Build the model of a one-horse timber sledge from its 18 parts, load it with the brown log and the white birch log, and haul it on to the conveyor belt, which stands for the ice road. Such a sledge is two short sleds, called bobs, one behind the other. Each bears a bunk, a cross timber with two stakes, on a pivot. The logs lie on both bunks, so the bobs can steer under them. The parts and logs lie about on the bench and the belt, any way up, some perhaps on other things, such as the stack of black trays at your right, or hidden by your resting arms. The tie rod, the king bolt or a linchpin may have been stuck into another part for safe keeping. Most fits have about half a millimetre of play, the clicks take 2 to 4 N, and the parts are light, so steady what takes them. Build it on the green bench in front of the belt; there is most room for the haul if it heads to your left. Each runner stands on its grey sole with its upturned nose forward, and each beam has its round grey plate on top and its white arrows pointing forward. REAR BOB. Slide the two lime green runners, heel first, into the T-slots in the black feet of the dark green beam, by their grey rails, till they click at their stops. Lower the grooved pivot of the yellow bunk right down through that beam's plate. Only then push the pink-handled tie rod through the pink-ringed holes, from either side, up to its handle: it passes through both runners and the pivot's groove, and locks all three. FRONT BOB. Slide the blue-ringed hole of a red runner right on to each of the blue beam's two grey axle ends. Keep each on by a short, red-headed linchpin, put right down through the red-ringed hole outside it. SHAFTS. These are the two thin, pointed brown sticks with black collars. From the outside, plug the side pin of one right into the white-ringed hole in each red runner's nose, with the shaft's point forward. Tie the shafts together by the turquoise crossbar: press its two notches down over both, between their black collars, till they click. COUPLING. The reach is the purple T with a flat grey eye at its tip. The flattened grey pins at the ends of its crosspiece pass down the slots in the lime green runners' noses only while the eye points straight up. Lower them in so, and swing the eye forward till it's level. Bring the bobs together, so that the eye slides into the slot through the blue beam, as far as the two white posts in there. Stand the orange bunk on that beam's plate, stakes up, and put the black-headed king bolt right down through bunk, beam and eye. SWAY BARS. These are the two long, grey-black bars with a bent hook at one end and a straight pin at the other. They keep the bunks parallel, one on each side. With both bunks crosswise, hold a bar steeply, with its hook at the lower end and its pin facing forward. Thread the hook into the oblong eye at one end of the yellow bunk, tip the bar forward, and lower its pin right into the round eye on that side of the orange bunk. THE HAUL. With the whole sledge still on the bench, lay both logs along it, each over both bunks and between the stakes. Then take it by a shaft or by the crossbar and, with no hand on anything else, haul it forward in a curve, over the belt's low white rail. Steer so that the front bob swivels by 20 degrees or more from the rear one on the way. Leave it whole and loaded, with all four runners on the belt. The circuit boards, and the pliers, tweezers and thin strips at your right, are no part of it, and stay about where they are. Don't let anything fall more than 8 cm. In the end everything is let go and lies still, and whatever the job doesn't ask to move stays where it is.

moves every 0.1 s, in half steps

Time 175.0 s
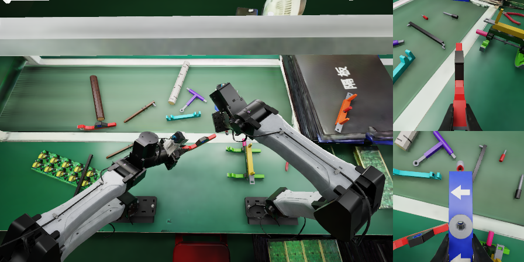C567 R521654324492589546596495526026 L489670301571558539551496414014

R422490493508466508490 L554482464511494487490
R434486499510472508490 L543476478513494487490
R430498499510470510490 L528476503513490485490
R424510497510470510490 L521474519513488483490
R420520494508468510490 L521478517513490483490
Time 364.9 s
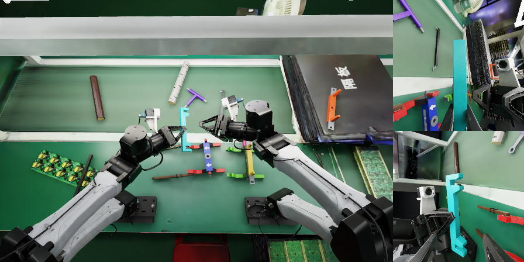C567 R502646313412539528543590510057 L487650315574536557547412495014

R507556474480488453500 L454596454478490551490
R509558472478486445500 L449594444478488555490
R513560469477486441500 L445594442479488557490
R518562465475486439500 L443594444479486559490
R522564461475486439500 L442592447481486559490
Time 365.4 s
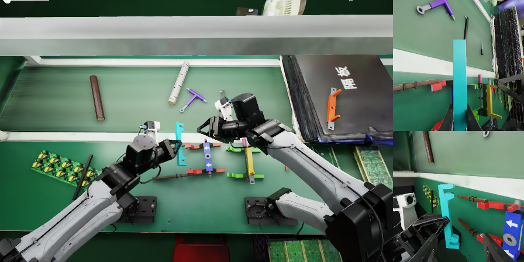C567 R502653310426565516567574504057 L482662305559559555568427505014

R526562461475486439500 L454580450486490553490
R526558461475486439500 L466570455490496544490
R528554461475484437500 L466578463490496536490
R528550463477484439500 L463590472489494533490
R529538467482488453500 L463576482491492524490
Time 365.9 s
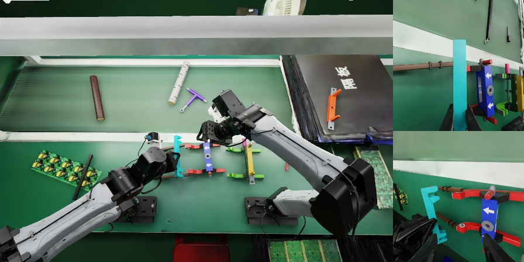C567 R504662306450587501587550503057 L479674296546573551582443507014

R530534465482488453500 L471550489493492518490
R530534465480488449500 L482520501498494510490
R526536465477486443500 L486512501500496506490
R530540463475486441500 L488512501498496506490
R536538460475486441500 L488512501498496506490
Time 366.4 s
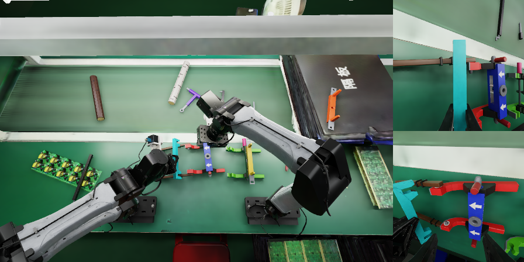C567 R505668302475596489596526505057 L477677296543575551584446509014

R538530462478488445500 L488512501498496506490
R536522464480490451500 L490510498498498506490
R533516469482492459500 L492508498
R527512471484492465500 L494506498
R521512475484492467500 L496506496
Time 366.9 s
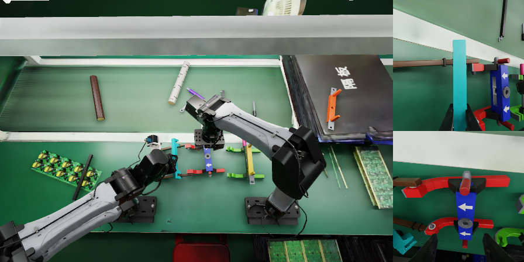C567 R507673300495598481599507509057 L477677296541576551585447510014

R517512475485492469500 L498504496
R515510477487494473500 L498504496
R519504477489496476500
R521498479491496480500
R521494481491498484500
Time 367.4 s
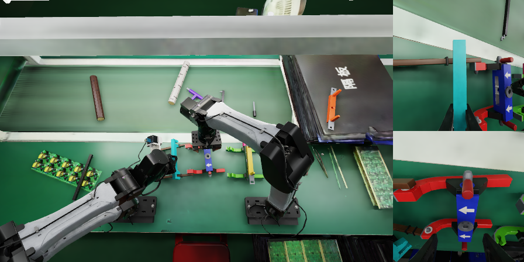C567 R506675299502598479599501511057 L476678296540576550585448510014

R521496481491498484500
R519496481491498484500
R519496481491498484500
R517498483491498486500
R515498483494498490500
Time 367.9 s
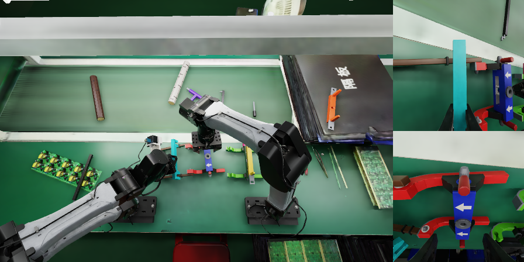C567 R508674298506597477599497512057 L476678296540576550585449510014

R514498489496500492500
R508498494
R504500496
R500500500
hold
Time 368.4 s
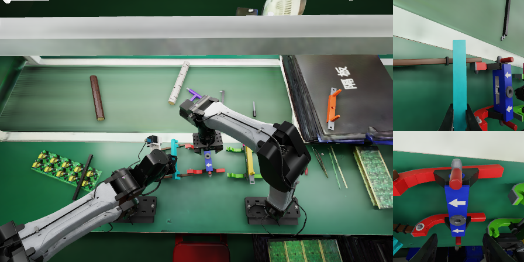C567 R509674297509596475599494512057 L476678296540576550585449510014

hold
R494518502502500504489
R490532502502500506489
R488542503502500506493
R492542498
